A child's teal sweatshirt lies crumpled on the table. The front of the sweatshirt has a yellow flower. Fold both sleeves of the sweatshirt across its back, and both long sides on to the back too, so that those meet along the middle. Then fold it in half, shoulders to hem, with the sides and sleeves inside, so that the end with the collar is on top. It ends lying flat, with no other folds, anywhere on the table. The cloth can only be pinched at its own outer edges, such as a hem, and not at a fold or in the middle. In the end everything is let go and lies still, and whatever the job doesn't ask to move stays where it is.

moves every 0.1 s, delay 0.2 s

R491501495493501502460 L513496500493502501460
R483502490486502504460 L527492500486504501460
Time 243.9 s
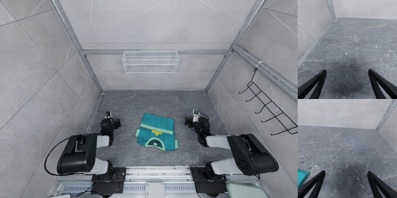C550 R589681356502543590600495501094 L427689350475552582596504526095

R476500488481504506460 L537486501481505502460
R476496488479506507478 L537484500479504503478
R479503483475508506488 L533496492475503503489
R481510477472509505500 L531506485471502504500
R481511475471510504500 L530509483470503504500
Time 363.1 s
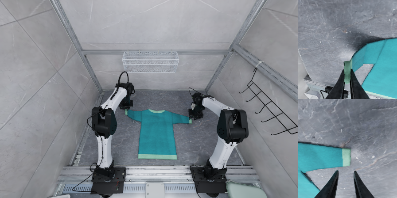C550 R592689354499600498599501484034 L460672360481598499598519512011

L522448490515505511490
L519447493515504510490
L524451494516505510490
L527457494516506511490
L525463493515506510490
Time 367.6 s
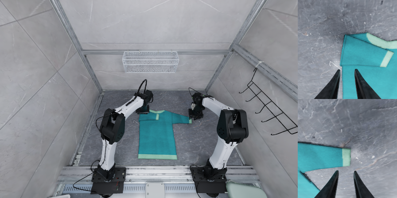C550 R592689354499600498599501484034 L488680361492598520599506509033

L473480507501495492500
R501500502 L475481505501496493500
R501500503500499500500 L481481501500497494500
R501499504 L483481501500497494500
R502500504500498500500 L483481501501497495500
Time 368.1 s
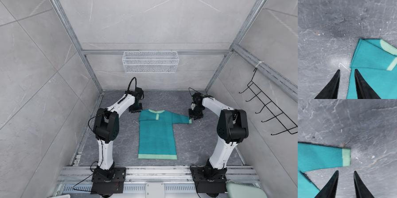C550 R592688354499600499599501484034 L477680363497599515598500517033

R502502502 L485480502501498495500
R502503501 L488480501502498496500
R502504500 L491480501502499496500
R502504500498498500500 L492479502503499496500
R502505500497498500500 L491479502503499496500
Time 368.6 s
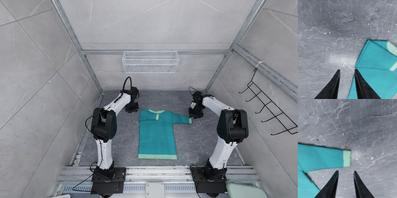C550 R592687356499600501599501485034 L471680363500599511598498522033

R503505500497498500500 L490479503503498497500
R503505499 L492479502503499497500
R502505497 L496479502504500498500
R502505497 L499479503504501498500
R502505498 L499479503505501498500
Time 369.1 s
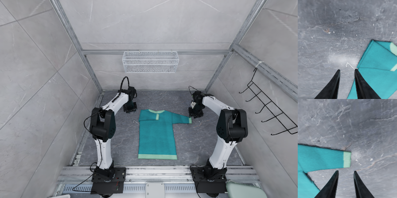C550 R592687357499600501599501486034 L468681363501600509597497524033

R502505498 L500479503505500498500
R501504498 L500479504505500498500
R501503498 L499481503504500498500
L499486504503500498500
L499492503
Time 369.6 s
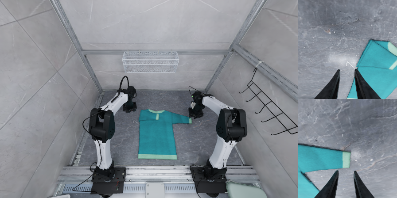C550 R592688356499600499599501487034 L468678363502599511597496524033

L500498502
hold
hold
hold
hold
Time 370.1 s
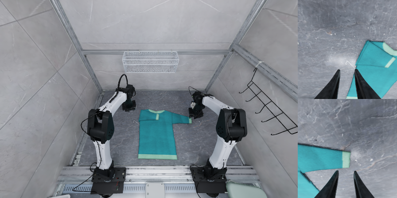C550 R593688356499600499599501487034 L468675363503599513597494524033

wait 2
R500503499
R500506499
R500509499
R499512498
R499514496
R500514496
R500511498
R499510499
R499511499
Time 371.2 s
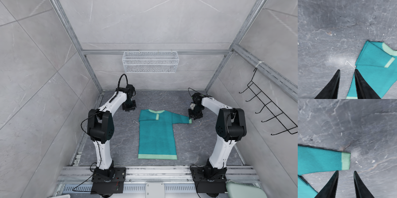C550 R593691355499600498599500487034 L468675364503599513597494524033

R499513498
R499514497
R500514498
R500514498
R499514499
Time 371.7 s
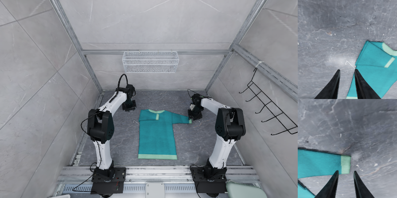C550 R593694355499600498599500487034 L468675364503599513597494524033

R499514498
R500512498
R499512498
R500514497
R500500500
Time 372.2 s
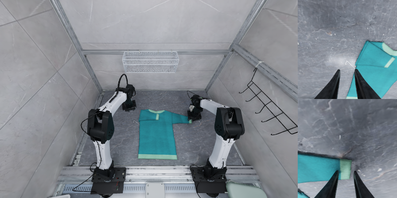C550 R592697356499600498599501487034 L468675364503599513597494524033

hold
hold
hold
R500502501501500500466
R500503501501500500466
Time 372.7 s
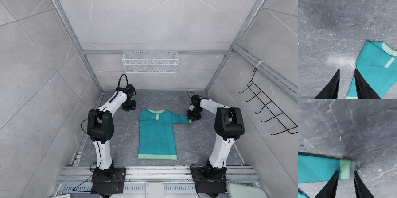C550 R592697356499600499599501487034 L468675364503599513597494524033

R500503500500500500486
R500503499500500500489
R500503498500500500489
R500503498500500500489
R500503498
R500503498
R500503497
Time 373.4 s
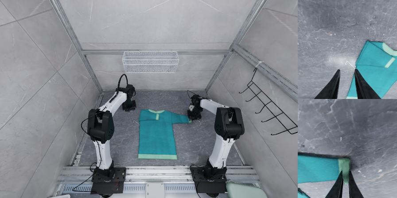C550 R592697357498600499599502487011 L468675364503599513597494524033

R500503497
R500502496
R500502496
R496488496498500497490
R493473496498499495490
R492463497498499493490
R489451500499499491490
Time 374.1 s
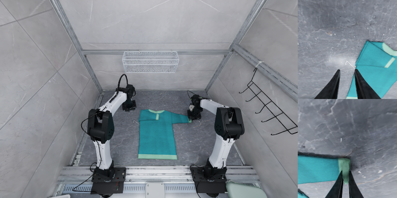C550 R592697356499600498599501487011 L468675364503599513597494524033

R488443501500500491490
R490443498501501491490
R490442495501501491490
R489442491501501490490
R489443492502501491490
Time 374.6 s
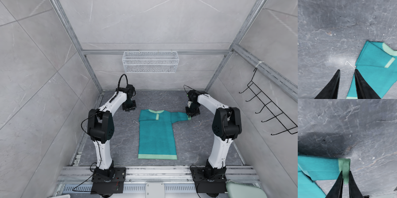C550 R587685358507600496599493490011 L468675364503599513597494524033

R482446490505501492490
R478448487508501493490
R476450487509500494490
R474448489512500494490
R474448492513501495490
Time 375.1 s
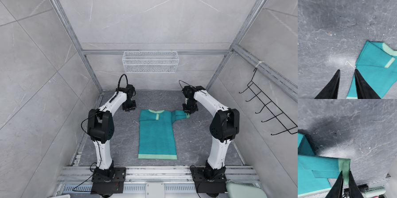C550 R578670355515599498599485493011 L468675364503599513597494524033

R476451492513502495490
R473455491513501495490
R471458490513500495490
R473462490512499495490
R470467491513498495490
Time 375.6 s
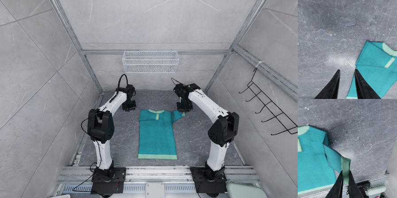C550 R566660352519598507598481495011 L468675364503599513597494524033

R468473492513498495490
R468478492512497495490
R465482495513496495490
R465487498513496493490
R469491500511497493490
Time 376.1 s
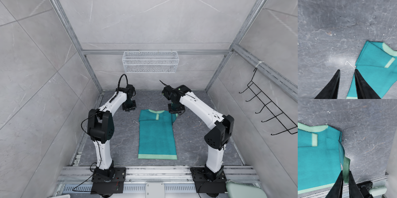C550 R550654348522596519597477501011 L468675364503599513597494524033

R471501506512498489490
R474508511513498486490
R480507513513498486490
R480511514512498488490
R480511517512498491490
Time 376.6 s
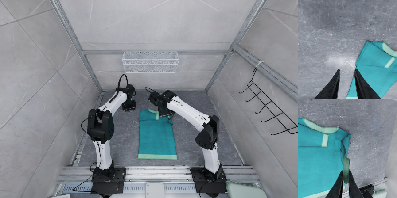C550 R535660347533590530593464508011 L468675364503599513597494524033

R482508517511499493490
R481514517509500498490
R482519516506500501490
R482520516505501504490
R486511513505501504490
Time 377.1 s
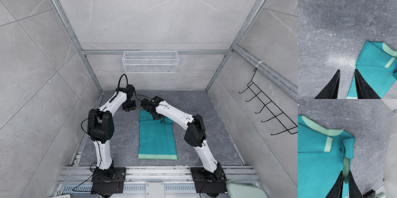C550 R528671351539586533589456509011 L468675364503599513597494524033

R490502509505501504490
R486505506503501503523
R481508504502501503523
R470509503503500504519
R461505501504500505500
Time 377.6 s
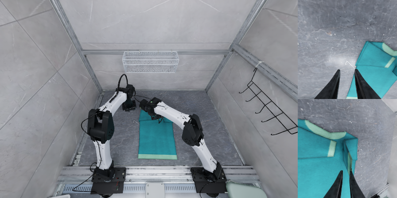C550 R525675354538585536590457508033 L468675364503599513597494524033

R462493496504499511500
R469485492504500515500
R475487488499502517500 L485500499500496500500
R472487489497504520500 L470500499500492500500
R469484491497505520500 L461501499500490500500
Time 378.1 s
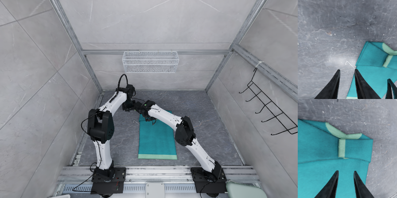C550 R514681352531589535593464510034 L468675364503599513597494524033

R465486490496506521500 L454500497500488500500
R463490489495506521500 L455497496501488500500
R466500486493505518500 L461493495501489500500
R465509484491505518500 L475490495502493500500
R463511485492505519500 L488489495503497500500
